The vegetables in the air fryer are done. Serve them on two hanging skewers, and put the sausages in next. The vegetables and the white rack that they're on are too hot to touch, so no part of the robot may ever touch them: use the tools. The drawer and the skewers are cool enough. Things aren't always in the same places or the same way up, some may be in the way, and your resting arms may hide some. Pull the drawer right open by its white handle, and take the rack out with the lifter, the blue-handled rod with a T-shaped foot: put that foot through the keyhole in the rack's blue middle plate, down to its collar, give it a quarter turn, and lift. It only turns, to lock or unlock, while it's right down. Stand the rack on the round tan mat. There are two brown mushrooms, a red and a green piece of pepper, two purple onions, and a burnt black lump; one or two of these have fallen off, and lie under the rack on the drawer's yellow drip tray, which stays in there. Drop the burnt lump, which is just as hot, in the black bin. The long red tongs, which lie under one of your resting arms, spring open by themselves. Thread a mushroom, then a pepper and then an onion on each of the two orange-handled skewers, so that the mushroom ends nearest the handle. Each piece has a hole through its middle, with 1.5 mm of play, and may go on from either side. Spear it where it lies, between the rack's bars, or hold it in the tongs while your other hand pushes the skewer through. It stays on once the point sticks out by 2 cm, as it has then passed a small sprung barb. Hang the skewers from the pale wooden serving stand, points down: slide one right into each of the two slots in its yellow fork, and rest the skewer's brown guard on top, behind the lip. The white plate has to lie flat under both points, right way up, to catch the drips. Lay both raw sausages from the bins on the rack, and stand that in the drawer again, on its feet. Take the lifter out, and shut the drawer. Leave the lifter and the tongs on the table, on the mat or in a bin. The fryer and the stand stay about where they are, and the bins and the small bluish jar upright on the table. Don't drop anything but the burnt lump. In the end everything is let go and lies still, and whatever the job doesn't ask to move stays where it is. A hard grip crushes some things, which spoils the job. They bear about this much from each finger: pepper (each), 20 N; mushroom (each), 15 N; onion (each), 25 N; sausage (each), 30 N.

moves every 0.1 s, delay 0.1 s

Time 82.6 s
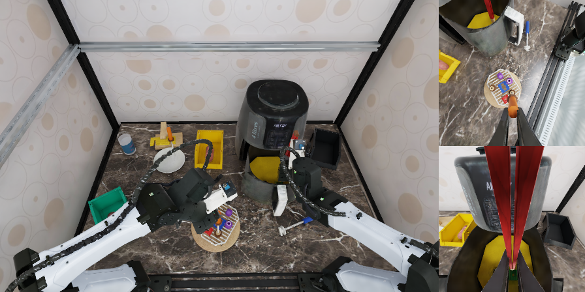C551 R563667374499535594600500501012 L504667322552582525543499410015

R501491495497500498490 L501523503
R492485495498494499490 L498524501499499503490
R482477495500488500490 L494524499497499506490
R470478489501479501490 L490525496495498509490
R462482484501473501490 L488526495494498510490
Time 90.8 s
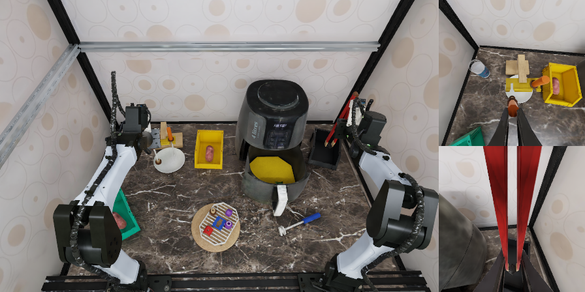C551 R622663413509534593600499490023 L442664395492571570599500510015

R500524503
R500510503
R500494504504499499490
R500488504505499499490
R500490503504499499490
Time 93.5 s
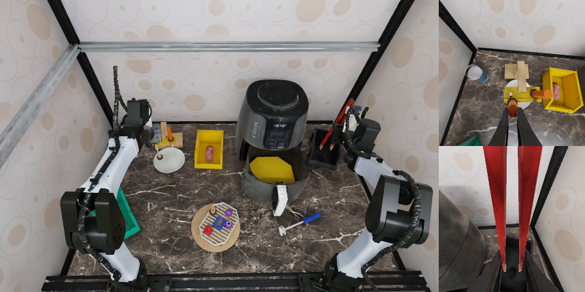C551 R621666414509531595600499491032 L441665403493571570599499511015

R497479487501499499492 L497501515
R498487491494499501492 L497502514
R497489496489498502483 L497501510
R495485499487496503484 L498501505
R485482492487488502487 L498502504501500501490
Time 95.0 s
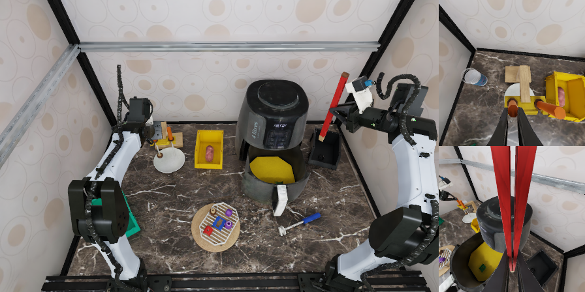C551 R589628388437538568572496569012 L440669408493571570599499511031

R430506436500456506490 L499510493495500500500
R440512449502463505490 L499514489489500500500
R452520461502470505490 L499518487484500499500
R471545474498481504490 L499518488481500499500
R485565481494489503490 L500516489479500499500
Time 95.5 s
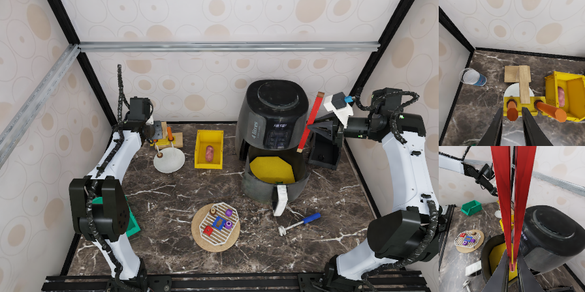C551 R569632374414534539537489592012 L440670409494575566599499511031

R488568480490487499490 L500513490481500499500
R485557479491482495490 L500511491483500499500
R482546484491478493490 L499510491487500499500
R481546488488477491490 L499507492491500499500
R486537491488482494507 L499507490493500500500
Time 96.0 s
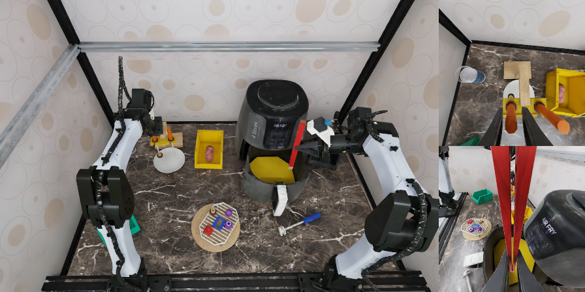C551 R565653373412542521519490598012 L440671410495582558599499510031

R490527490489488496500 L499506491494500500500
R494520487489494499514 L499505491494500500469
R495516486490497501508 L499506491494500500469
R495517486488498502514 L499506491494500500487
R495520485487498502508 L500505492494500500486
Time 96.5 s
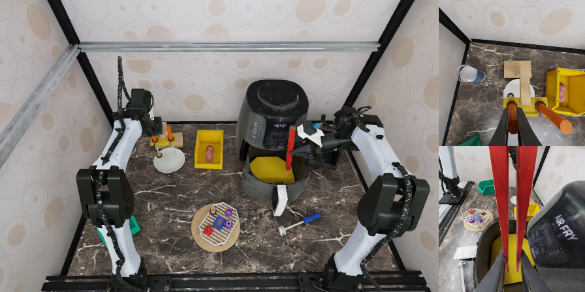C551 R563658375413546515510488599025 L440671410495582557599499510015

R495518484487498502506 L500505492494500500486
R495516484487498502500 L500505494496500500490
R495514485487498502500 L500505495497500500490
R495513485487499502500 L500505495497500500490
R495513484487499502500 L500505495497500500490
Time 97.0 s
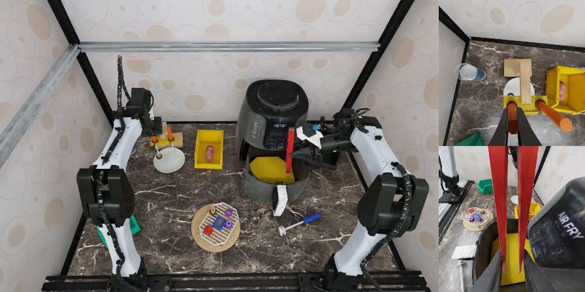C551 R563660375413547514510488599031 L440672410495583555599499510015

R495513484486499503500 L500504495
R495509486488499502500 L500504496
R496505489490499502500 L500503497
R497504491492499502500 L500502499
R499503494494500502500 L499502499
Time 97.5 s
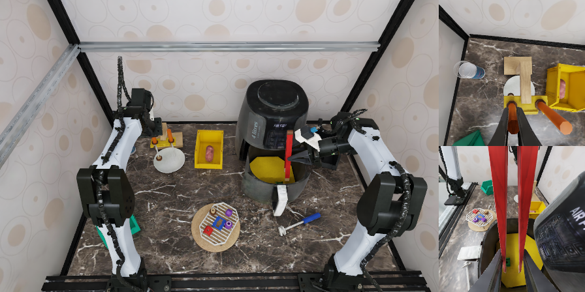C551 R562662372412547509509496600031 L440672408495584553599499510015

R499501496496500501500
hold
hold
hold
R500499502
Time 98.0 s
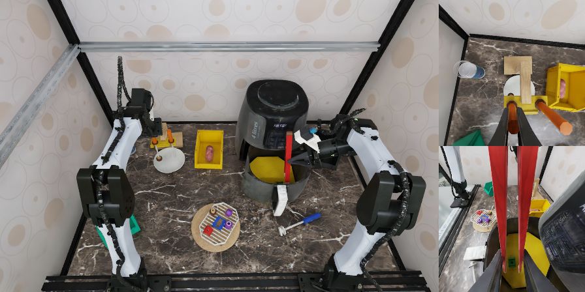C551 R562663370412547507509501600031 L440672408495584553599499510015

R500498502
R500498502
R500498502
R500498501
R500498501
R500498501
R500498501 L500501501
R500498501 L500501501
R500498501 L499500502
R500498501 L499500503
R500498501 L499499504
L499498505
L499498506
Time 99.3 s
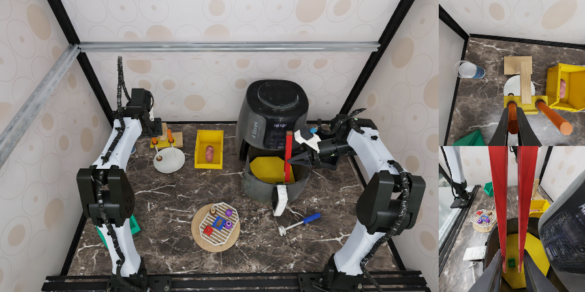C551 R562663370412546508509501600031 L440672408495584553599499510015

L499498505
L500500503499500501514
L500500502499500500514
L500500502499500500512
L500494505
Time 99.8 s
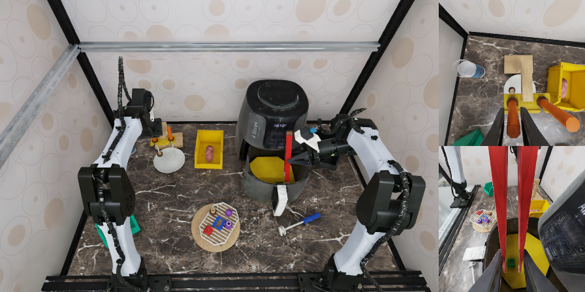C551 R562663371412546508509500600031 L440675408495587550599500510027

L500487507505500500500
L500486507505500500500
L500488506505500500500
L500491505504500500500
L500494502503500500500
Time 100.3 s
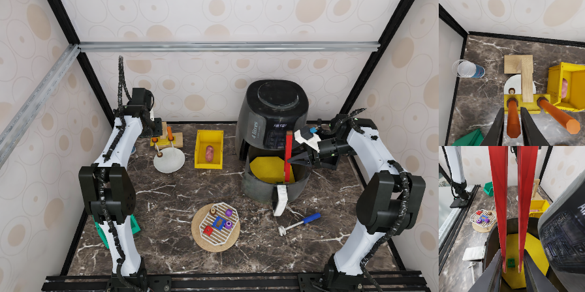C551 R562663371412546508509500600031 L440673409495586551599500510027

L501495499503500500500
L501497495
L501498491
L501498490
L501493493
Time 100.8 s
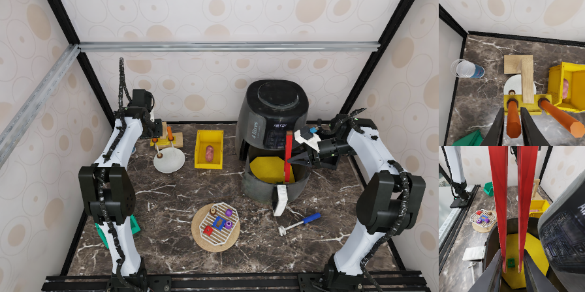C551 R562663371412546508509500600031 L440675408495586551599500510027

L501491496
L501492496
L501494496
L501494495
L501494496
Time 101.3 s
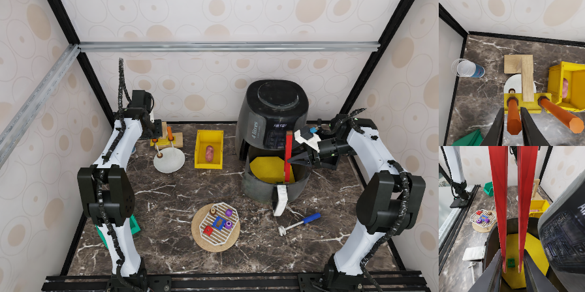C551 R562663371412546508509500600031 L440674407495585552599500510027

L501496498
L501499500500500500473
L501502500499500500473
L501503500499500500486
L501503500499499500486
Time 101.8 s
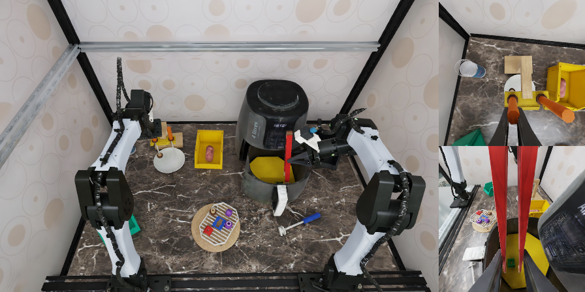C551 R562663371412546508509500600031 L440672407495584554599499511015

L500503500499499500486
L500503500
L499503500
L500503500
L499502500
L500502500
L499502500
L499502500
L499502500
L500502500
L500502500
L499502500
L499502500
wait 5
L500499498498500501490
L500496496
L499492496
L499488496
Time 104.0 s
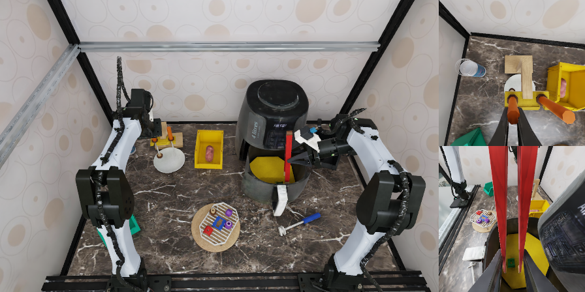C551 R562663371412546508509500600031 L440672407494585552599500511015

L500487492501500500490
L501488488
L502490483
L503489478
L504487472503501500490
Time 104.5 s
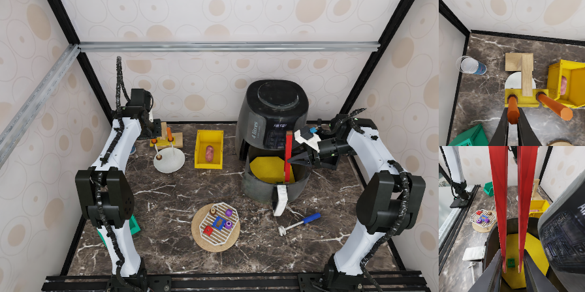C551 R562663371412546508509500600031 L440672404494586551599500511015

L505487469503501500490
L513486461502506499490
L521485456503511499490
L533480450503519498490
L542477445503526498490
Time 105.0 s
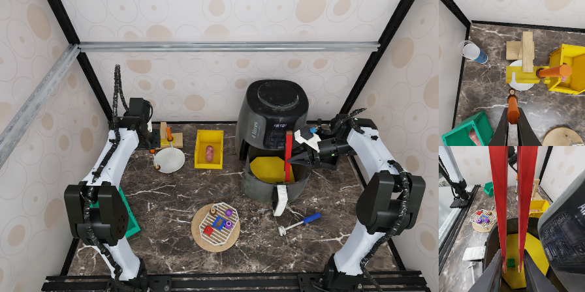C551 R562663371412546508509500600031 L442671389495587549600503507015

L547477444503530497490
L548481441502532497490
L547485440500532497490
L546486439500531497490
L545487439499531496490
